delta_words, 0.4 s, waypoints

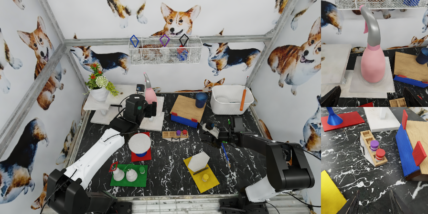R 230 799 462, -74 57 35, 38 -8 92, 46. L -85 581 528, 14 39 91, 99 0 -15, 90. Camera 884, -1 76 65, 100 1 0

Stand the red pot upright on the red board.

R left 29 down 7 away 28 tipaway 1 cw 5 tipleft 7 close 1 L right 0 tipaway 0 open 1
